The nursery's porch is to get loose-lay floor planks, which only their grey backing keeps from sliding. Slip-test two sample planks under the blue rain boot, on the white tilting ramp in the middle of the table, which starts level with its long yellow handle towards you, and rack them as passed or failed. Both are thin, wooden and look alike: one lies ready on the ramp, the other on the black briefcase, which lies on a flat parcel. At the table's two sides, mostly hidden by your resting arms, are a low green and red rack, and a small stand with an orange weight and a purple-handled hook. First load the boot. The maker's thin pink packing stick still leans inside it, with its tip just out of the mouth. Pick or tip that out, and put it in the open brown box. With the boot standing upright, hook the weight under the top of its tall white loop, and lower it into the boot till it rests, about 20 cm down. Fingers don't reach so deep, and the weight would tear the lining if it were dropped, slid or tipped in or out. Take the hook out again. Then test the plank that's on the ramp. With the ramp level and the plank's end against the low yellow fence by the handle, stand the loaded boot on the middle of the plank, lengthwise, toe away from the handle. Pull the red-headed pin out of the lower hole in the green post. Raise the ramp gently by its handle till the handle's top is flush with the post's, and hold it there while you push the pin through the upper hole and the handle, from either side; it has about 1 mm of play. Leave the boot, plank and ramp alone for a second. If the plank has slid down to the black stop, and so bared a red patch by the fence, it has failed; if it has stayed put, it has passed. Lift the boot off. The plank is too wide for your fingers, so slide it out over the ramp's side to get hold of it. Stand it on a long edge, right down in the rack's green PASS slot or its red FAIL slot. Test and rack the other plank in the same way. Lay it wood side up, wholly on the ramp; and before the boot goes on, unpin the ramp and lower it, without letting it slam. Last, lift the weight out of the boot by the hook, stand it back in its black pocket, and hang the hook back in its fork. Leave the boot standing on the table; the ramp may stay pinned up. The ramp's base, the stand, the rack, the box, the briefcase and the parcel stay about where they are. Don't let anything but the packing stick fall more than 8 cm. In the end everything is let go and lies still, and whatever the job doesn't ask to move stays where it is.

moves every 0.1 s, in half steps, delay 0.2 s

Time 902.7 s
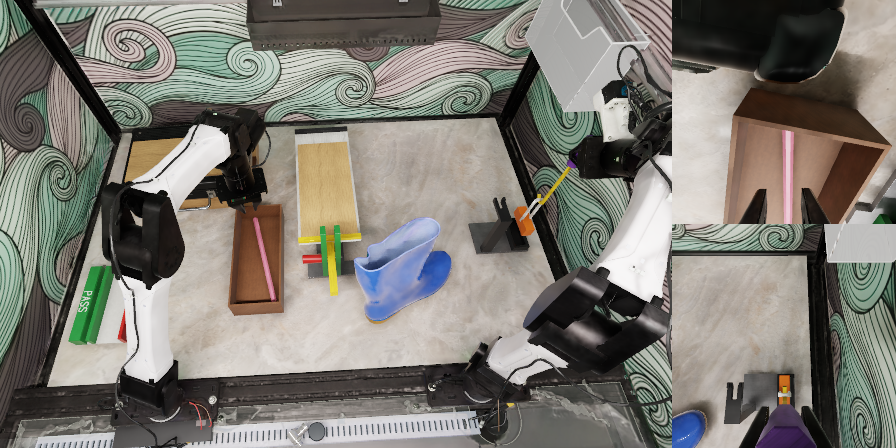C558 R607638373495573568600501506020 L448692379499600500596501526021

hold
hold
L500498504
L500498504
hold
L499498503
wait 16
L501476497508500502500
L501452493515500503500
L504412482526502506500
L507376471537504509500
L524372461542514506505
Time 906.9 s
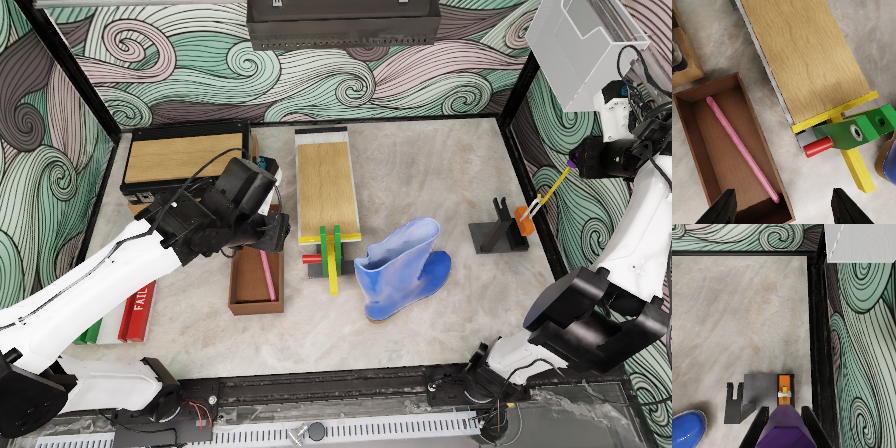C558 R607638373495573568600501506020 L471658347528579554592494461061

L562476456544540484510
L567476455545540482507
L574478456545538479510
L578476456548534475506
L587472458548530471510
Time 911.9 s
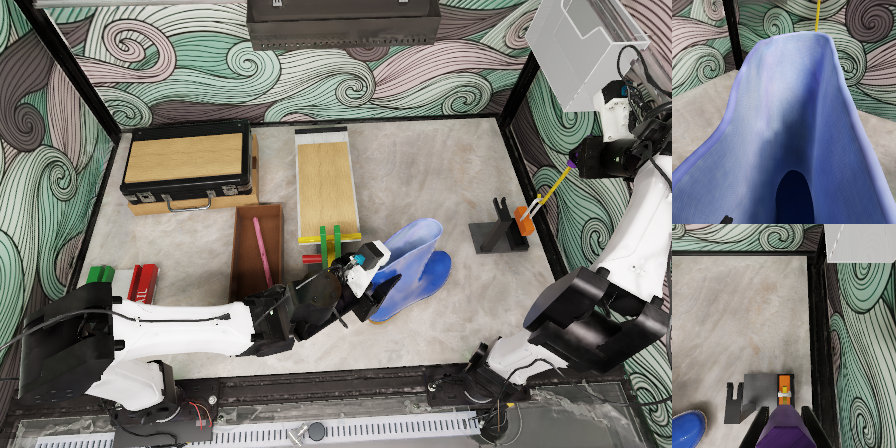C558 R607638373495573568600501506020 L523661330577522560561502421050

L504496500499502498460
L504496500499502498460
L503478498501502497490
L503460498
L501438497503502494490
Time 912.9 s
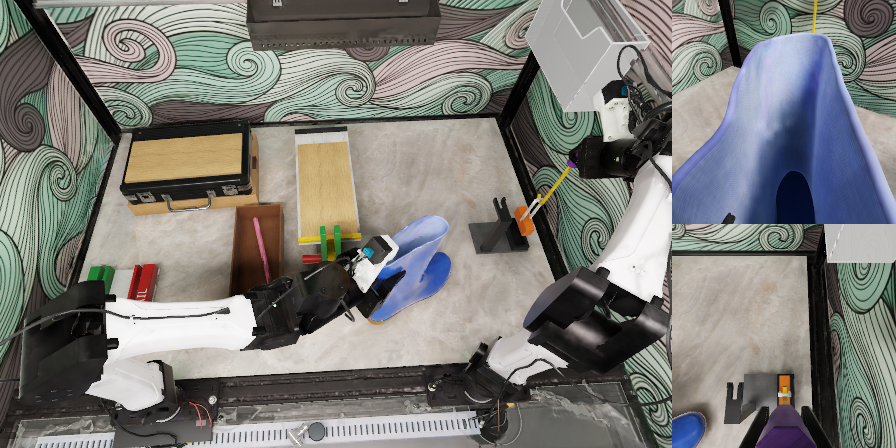C558 R607638373495573569600501506020 L525658330577528558559504419050

L493402499512496473490
L494404501512496473490
L494402501512496473490
L494404501512496473490
L497406502512496473490
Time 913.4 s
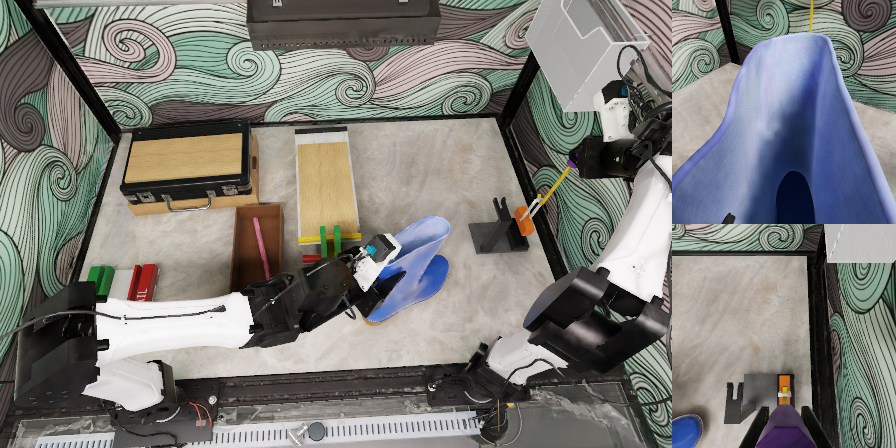C558 R607638373495573569600501506020 L525657330576530557558505419050

L498412505512496473490
L502430508510496476490
L504452507507496480490
L503472505504498486490
L502486503502498492490
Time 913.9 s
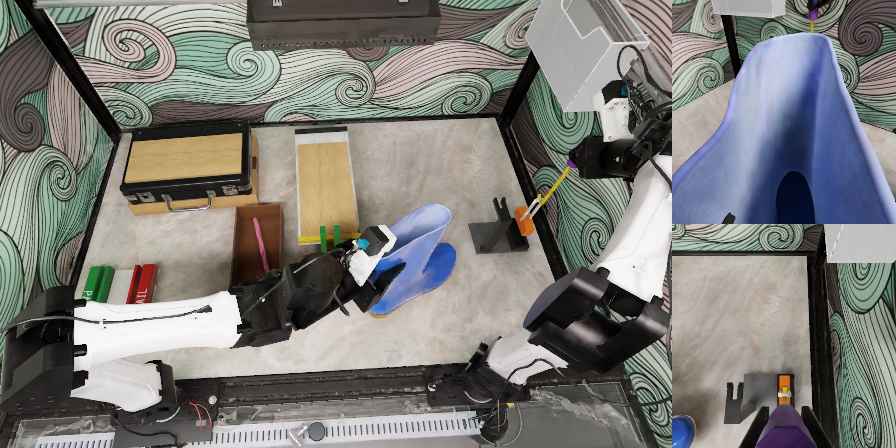C558 R607638373495573569600501506020 L524647330578521559560503420050

L503494501
hold
hold
L502506499
L502506499
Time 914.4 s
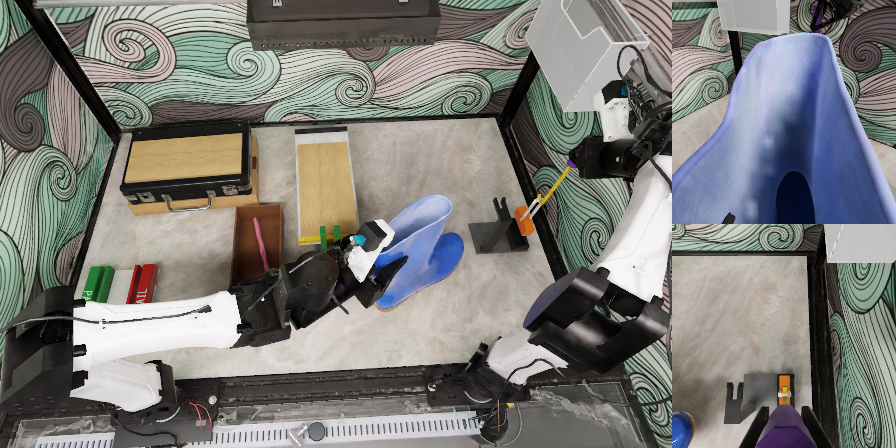C558 R607638373495573569600501506020 L524645331578517560561502421050

L502508499
L502508499
L502508499
L502508499
L502508499
L502508499
L502506499
L502506499
L510508517499490503490
L516508537499478503490
L523506556498466501490
L522498568499458498490
L518490573498452497490
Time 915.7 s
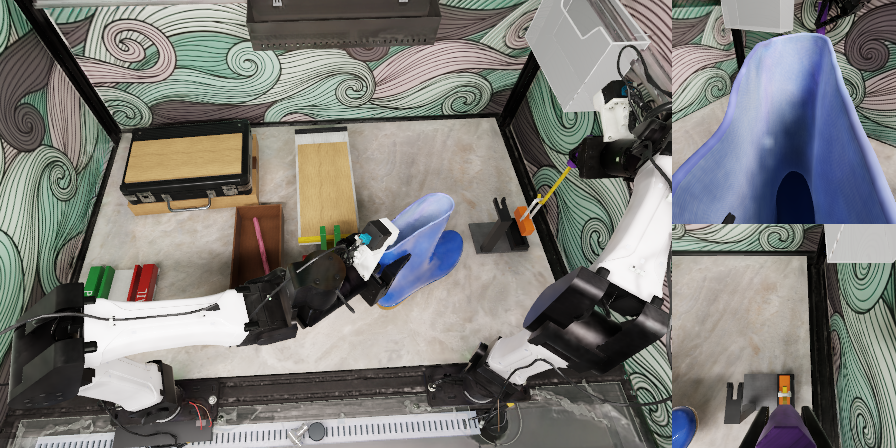C558 R607638373495573569600501506020 L527647334574519564565503424050

L516490573499450498490
L514494573499448498490
L509504573497448502490
L507516569496448505490
L505522570493448508490
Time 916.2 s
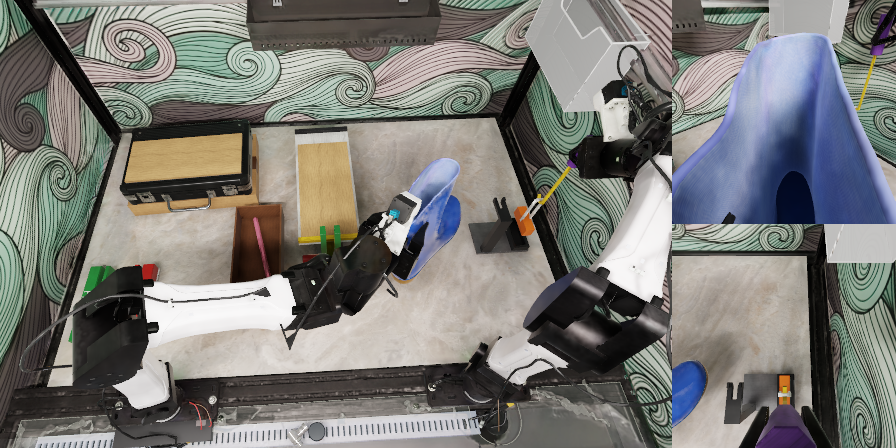C558 R607638373495573569600501506020 L534643348555514582583501444050

L501524571494448510490
L498524570493448511490
L488524548493460513490
L483526547493462513490
L479530544493464516490
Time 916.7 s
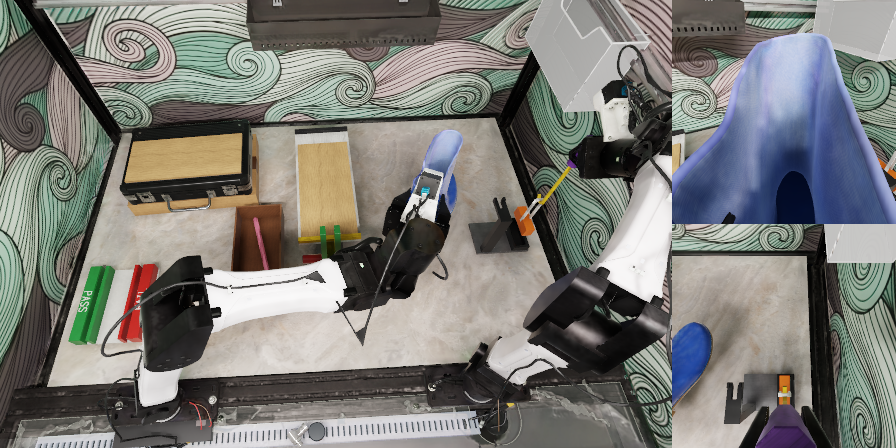C558 R607638373495573569600501506020 L540643358536514592593498464050

L483530547494464515490
L479532540493468516490
L475534533494470517490
L473532529492474518490
L475530528494474517490
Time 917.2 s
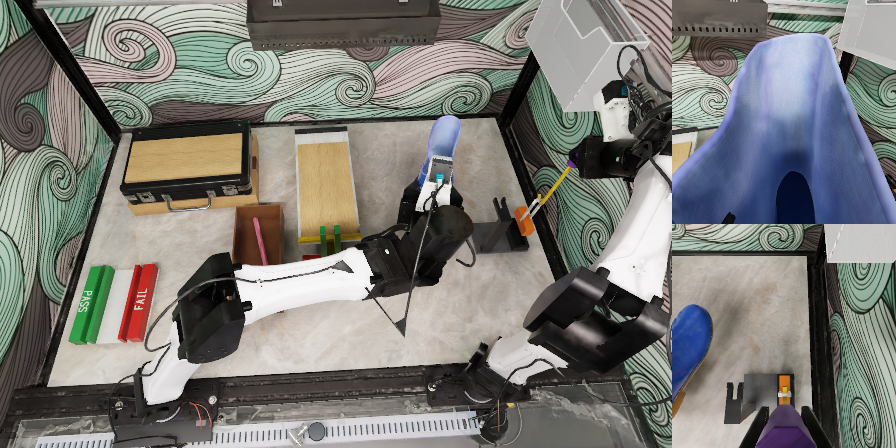C558 R607638373495573569600501506020 L543643365522514597597497478050

L475530528494474517490
L475532528495474519490
L474534526495476519490
L468536520493480520490
L465534515493482520490
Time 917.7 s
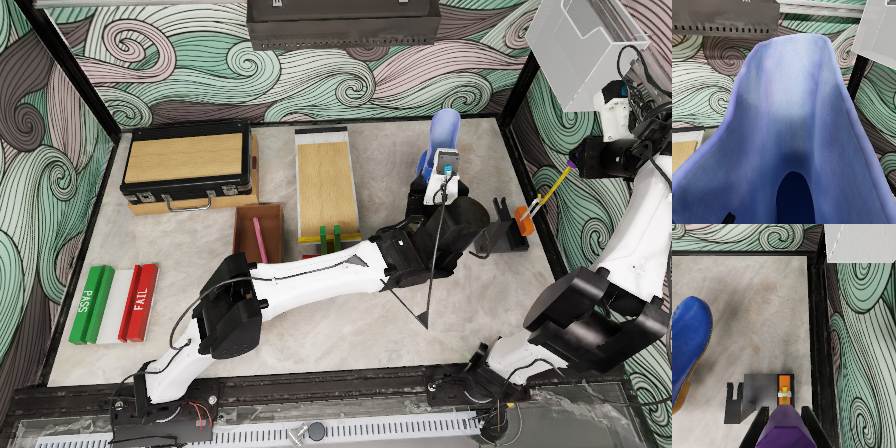C558 R607638373495573569600501506020 L545643369514514598599495486050

L465530511493484520490
L467526512495486519490
L469526511496486518490
L469528511496486518490
L471526510496486518490
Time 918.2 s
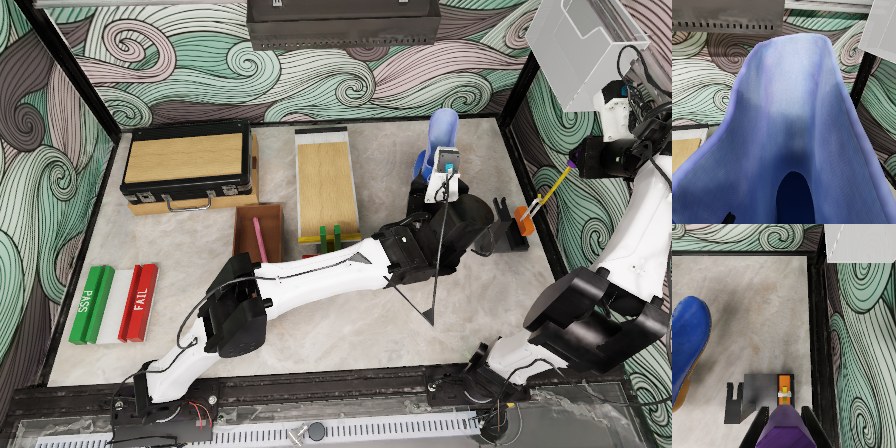C558 R607638373495573569600501506020 L544643369512515598599496488050

L478524506495490516490
L485520502496494514490
L494514497497498511490
L500506496498500505490
L502502495
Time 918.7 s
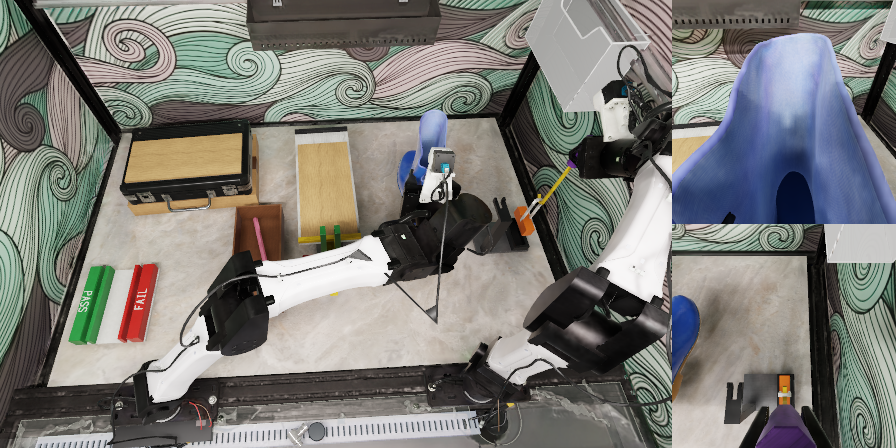C558 R607638373495573569600501506020 L540646371505517598600503495050

L502500496
L502500496
L502498496
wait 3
L499516498
L501534497
L500552496
L499564494
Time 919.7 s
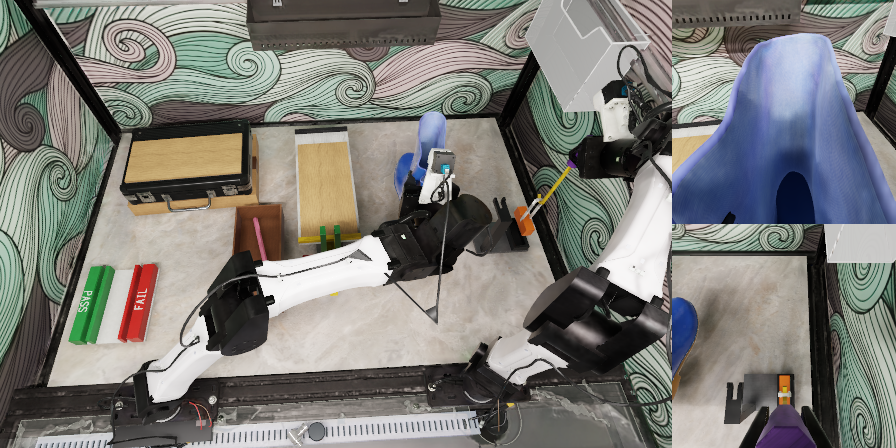C558 R607638373495573569600501506020 L540647371504517598600504495050

L500562491
L500554491
L502542492
L502536492502502495490
L503524494
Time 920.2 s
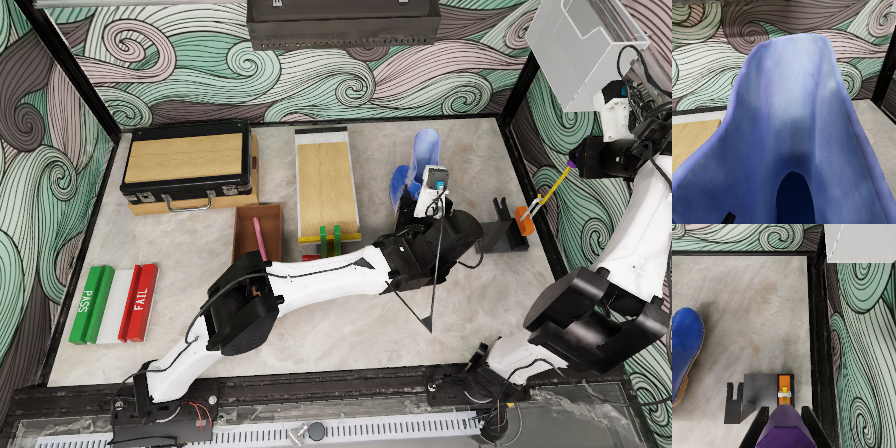C558 R607638373495573569600501506020 L539659371504518598600506495050

L502518495
L502514495501500497540
L502514495502500499540
L502518495498502501539
L507534492493508511508
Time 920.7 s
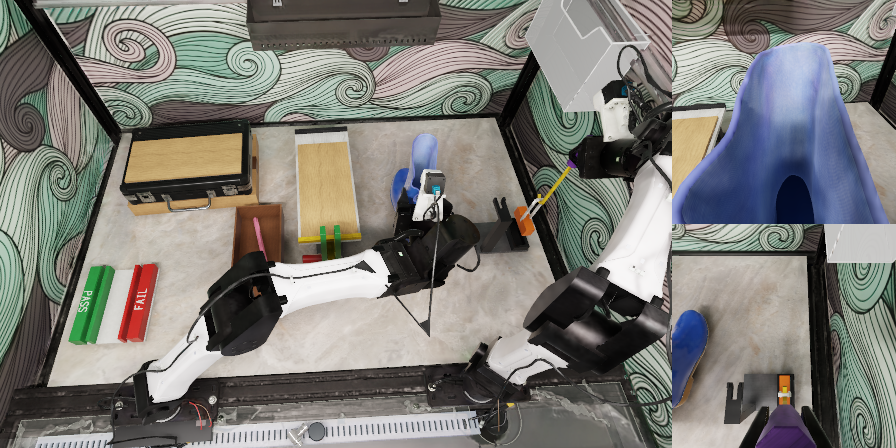C558 R607638373495573569600501506020 L539657371502514599600499498086

L507540492491510517500
L507540492491510517500
L505536493492508514500
L504526495493506511500
L501510477497504506500
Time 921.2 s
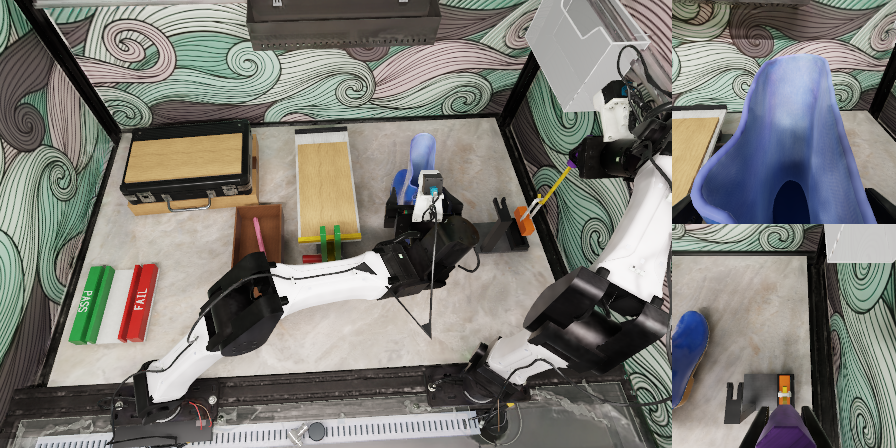C558 R607638373495573569600501506020 L539659370503515599600500497093

L499500457
L498490435
L494472425
L488464447503494494500
L481464458505490493500
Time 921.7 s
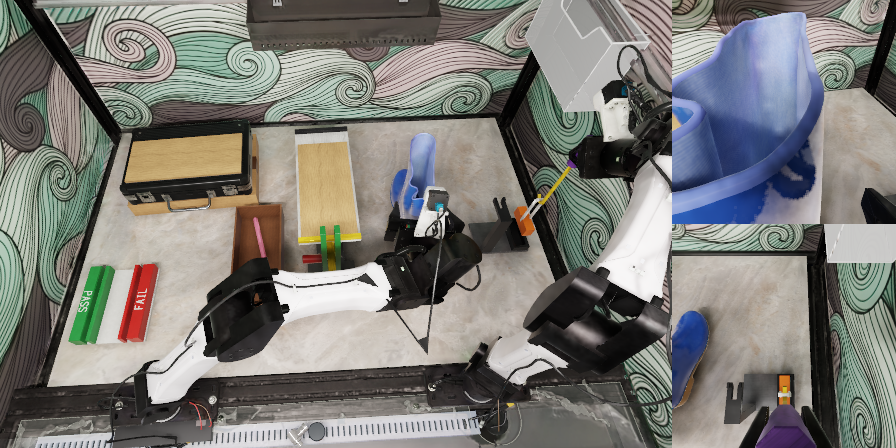C558 R607638373495573569600501506020 L541663361508519598599507491093

L477472467504490495500
L475478468504488495500
L476478474505490497500
L483478473504490495500
L483478478505492497500
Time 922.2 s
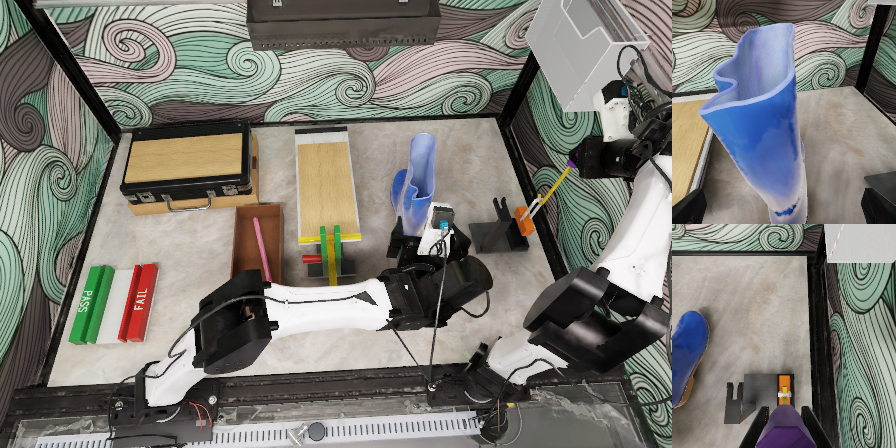C558 R607638373495573569600501506020 L541661353508519598599505491093

L481478483505490497500
L483474487504490495500
L483474487504490495500
L485472486506492494500
L487466489507492492500
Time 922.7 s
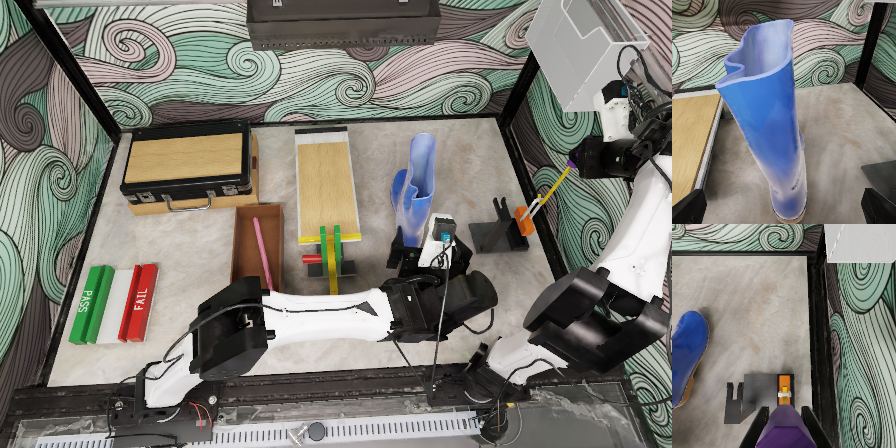C558 R607638373495573569600501506020 L540661348507520598599507491093

L487464493507492492500
L486466499507492492500
L486470503506492494500
L489472504506492494500
L489474504506492494500
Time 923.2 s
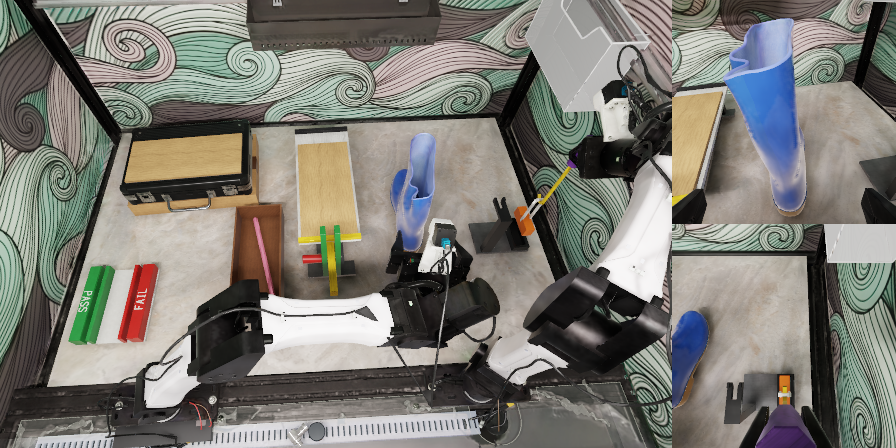C558 R607638373495573569600501506020 L540660346508520598599506491093

L489474504506492494500
L490474503506492494500
L493478504504494495500
L497482502502496496500
L498490501
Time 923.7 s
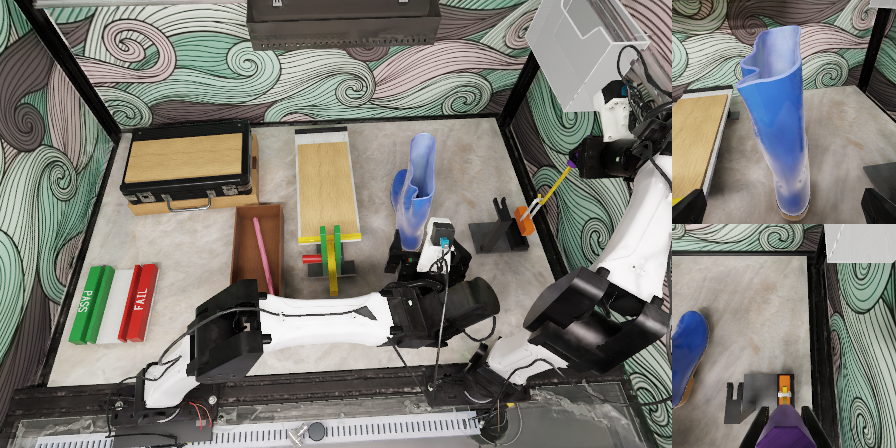C558 R607638373495573569600501506020 L539659346505518598600505494093

hold
hold
L503504501
L503504501
L503504501
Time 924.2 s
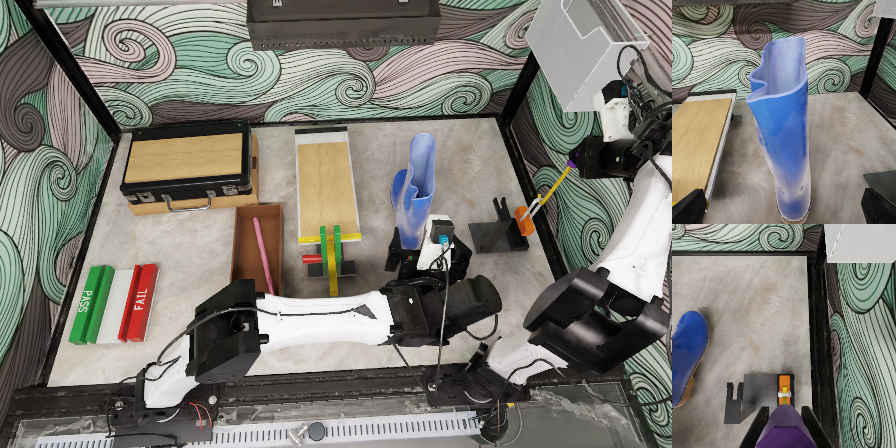C558 R607638373495573569600501506020 L538657346504517599600504495093

L503504501
L503506501
L503506501
L503506501
L503506501
L503506501
L502506499
L502506499
L503506501
L501506502
R493478492507500501490 L485492513492510502500
R487454485512502500490 L468480525484520504500
R480428477519502501490 L451470528480528505500
R472404470524504502490 L443452532479530500500
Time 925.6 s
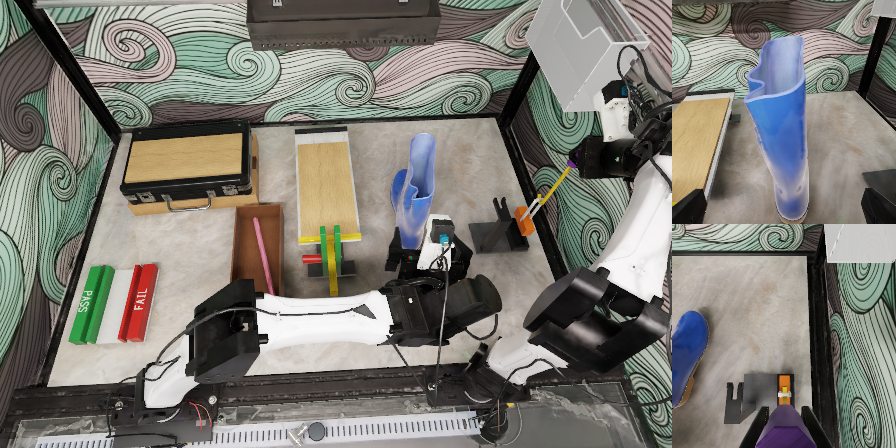C558 R607637373495573569600501506020 L538657346506518598600505493093

R466394469527502503490 L449452527481532499500
R462396469527502503490 L454468512483536503500
R458404471526502506490 L457484501485540506500
R458410471525502507490 L457492497486542508500
R470436480517502506490 L475492496490532503500
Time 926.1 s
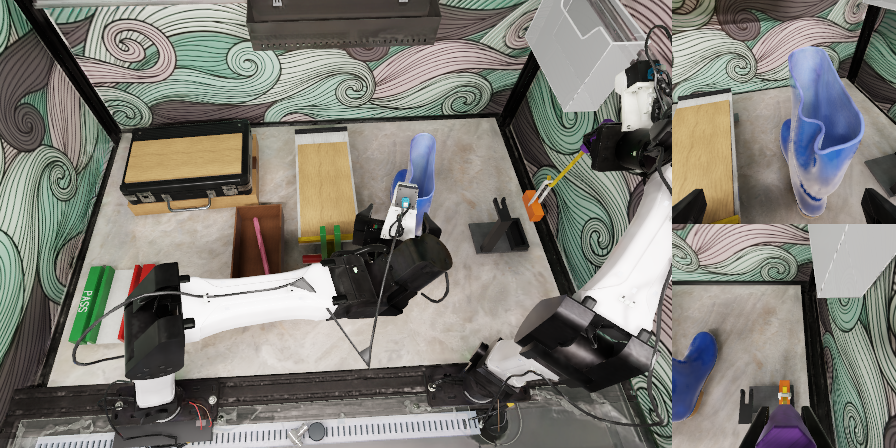C558 R603619367499561579600498503020 L524649351522531592597504476093

R464436481517500506490 L475492493494532501500
R456436483517500506490 L473500485495536503500
R448426481519502505490 L458506482495540507500
R455436486517500502490 L471494489499530503500
R446438487517502502490 L475492489501532502500
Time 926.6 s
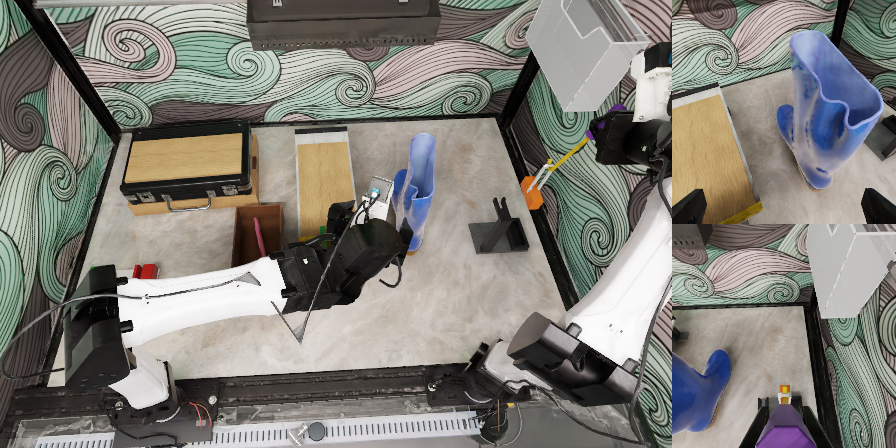C558 R596607363499553585600500501020 L515649350537539584591505458093

R443444489514504501490 L477502488500534504500
R438444492514504501490 L464516486498538508500
R461452492512508500490 L475506489498530505500
R462452494513510499490 L476508486498534505492
R458450494513512499490 L475516484499536510492
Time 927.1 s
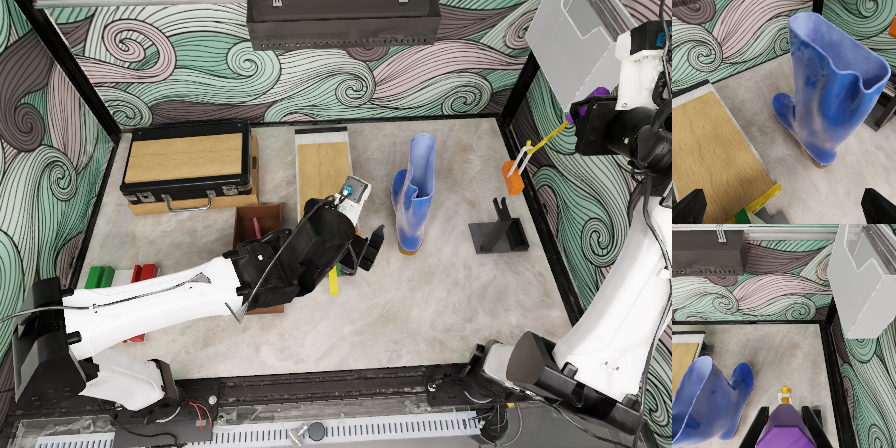C558 R582597361494546589600501506020 L507648349548542577583506444093

R450448496513512499490 L462528485498538513495
R451440495517516497490 L458532482497544515494
R452436493518518499490 L455536477495550516494
R471446498516520500490 L467536478495544516500
R478450501516524500490 L465544474494548517493
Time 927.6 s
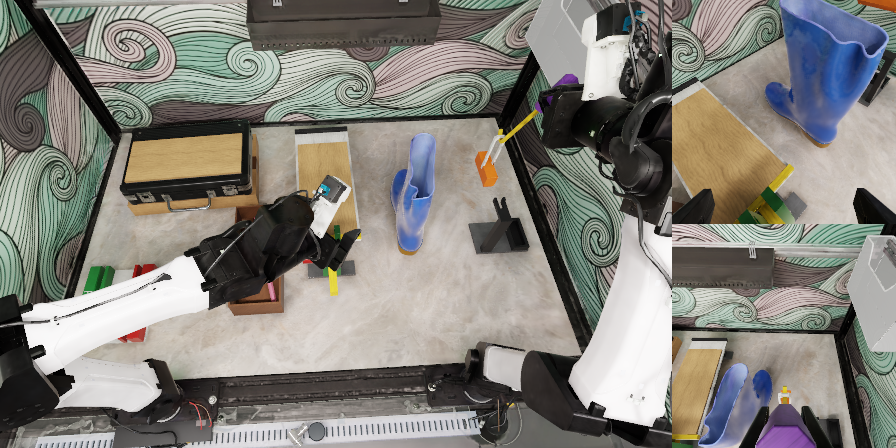C558 R565590358490542590599500511020 L498651349558547566572508431081

R476458511513528499490 L459552473492554518493
R459466516512528498490 L444562474490560519488
R458466519513532499490 L442564471490564519491
R459472521514536501490 L446564466488568516485
R457474522515540503490 L447564463487570514490
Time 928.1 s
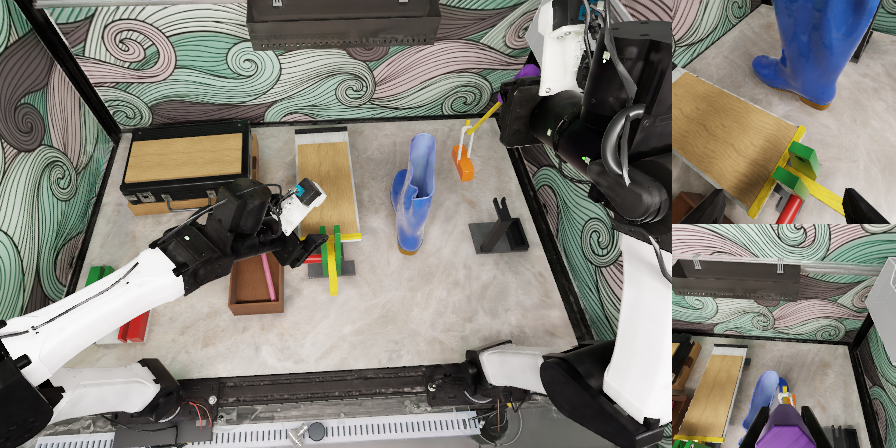C558 R550585356489538592599498513020 L486659350566558548553511416066

R463476521515542503490 L444552463487568498483
R472478520514544501490 L443538461487566485488
R501480518514542501490 L450522464492560465482
R520480514513536502490 L459520464495556455488
R534482511513530502490 L487538468499546457490
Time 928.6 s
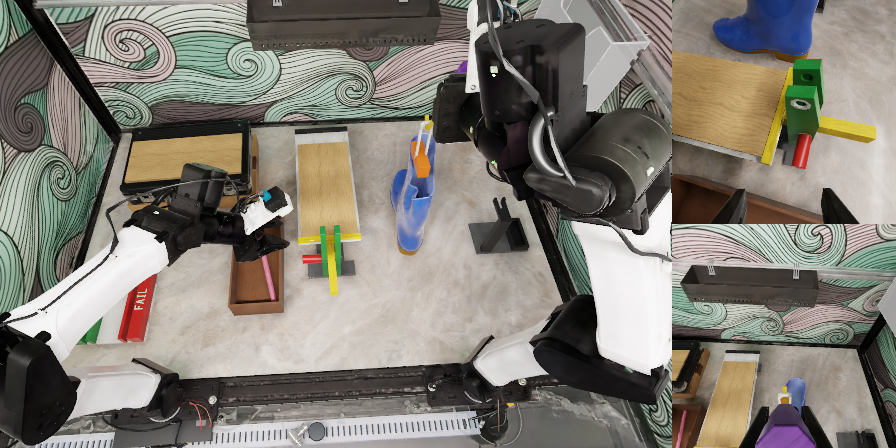C558 R535584357494537593600497508020 L473668350574563525529504404043

R531480510512526500490 L506552469499536466500
R526484510511522499490 L517552474501526474500
R524484510511520499490 L517538486505518476500
R518484508509518500490 L516520491507512480500
R514486508509514500490 L514518492506510483500
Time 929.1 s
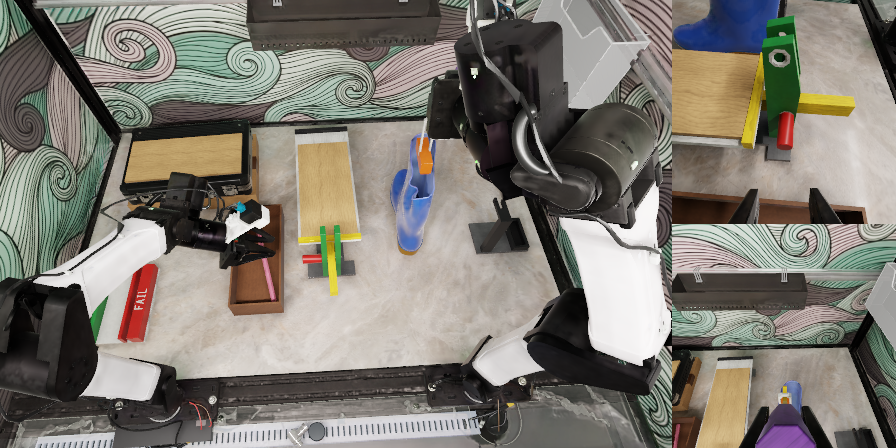C558 R537583357500535594600498500020 L468677348585551509512497401031

R508488507506512499490 L514516492504508486500
R506492506504508500490 L514520492501508490500
R500498504 L513522490500508491500
L510522490497506490500
L511524487497506490500
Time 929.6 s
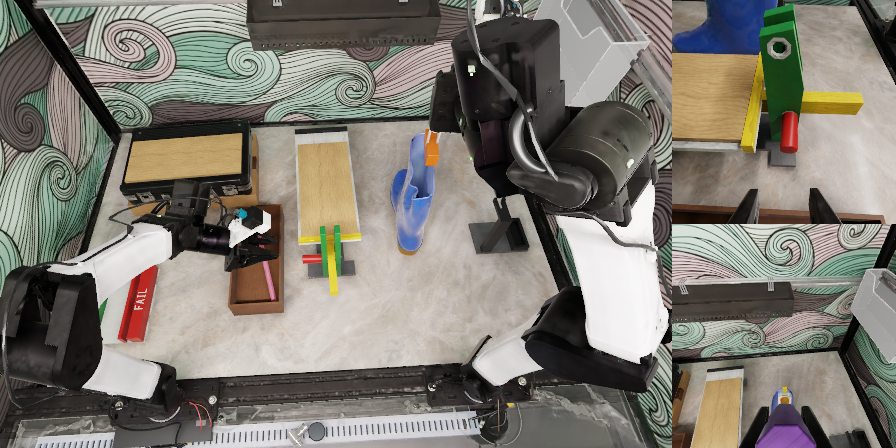C558 R539581358507532595600498493020 L469681349587548509510500401031

L512524484497506490500
R499504498 L512518484497506490500
R499504498 L511512482495506491500
L509506483495506491500
L508506482493506492500
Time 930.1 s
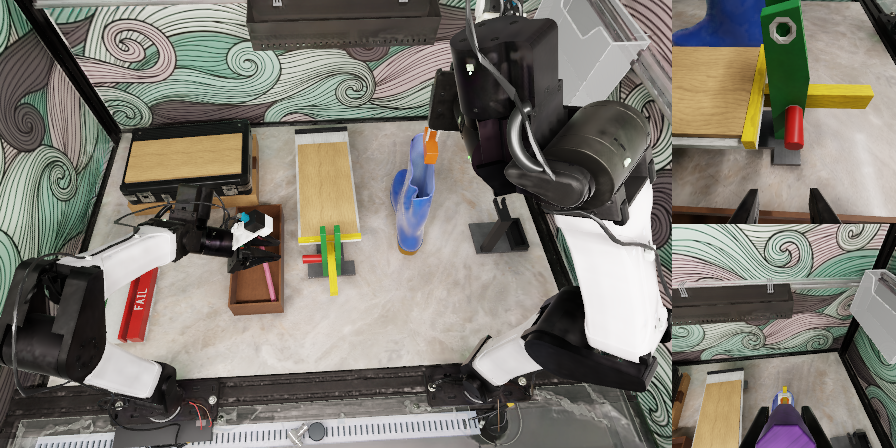C558 R539581359508531595600499492020 L470684350588547510510502401031

L508506482493506492500
L508506482493506492500
L508506482493506492500
L507502487494504494500
L503500494
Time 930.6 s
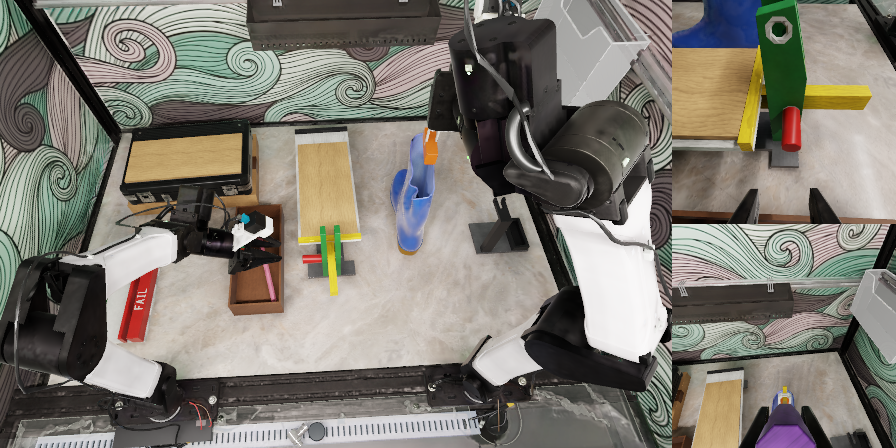C558 R539581359508531595600498493020 L470685348589545508509500400031

hold
hold
hold
hold
R498520505496498500490
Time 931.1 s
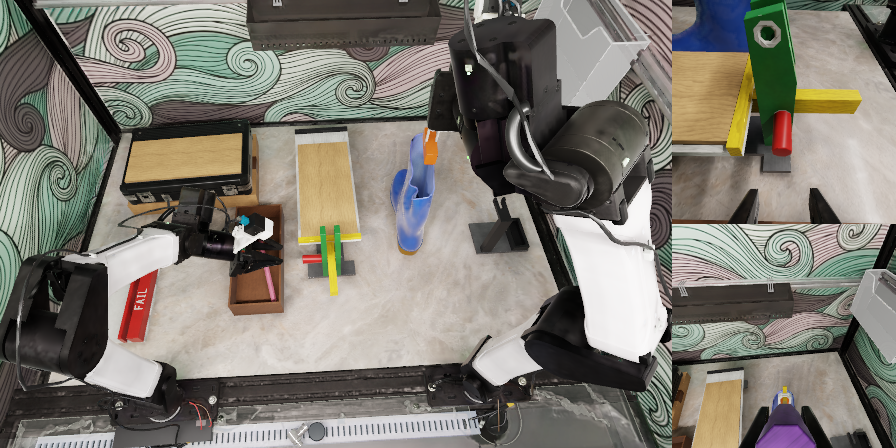C558 R539581359508531595600498493020 L471685347590543506507499400031

R497538511491498500490
R496554518488498502490
R495556524488500507490
R497562527486500508490
R496566530484498509490
R498568533484498512490
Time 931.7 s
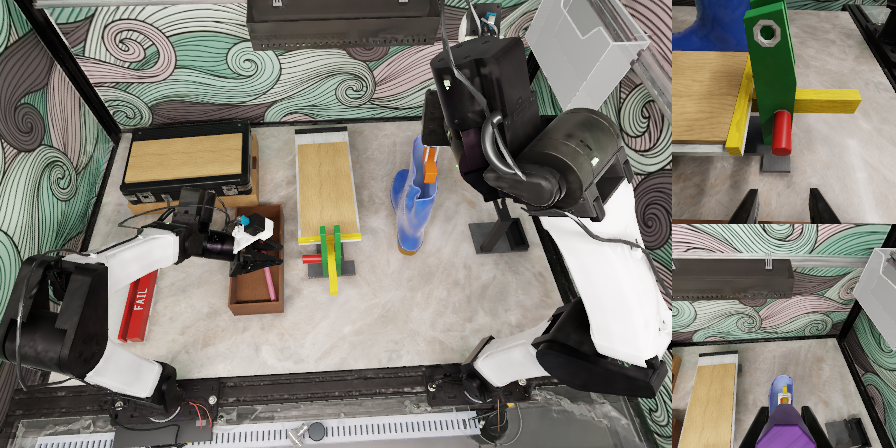C558 R538594361509541591600494493020 L471685347590543506507499400031

R499566535482498513490
R498566538479498512490
R497564539477498513490
R496570541475498509490
R493580548472496507490
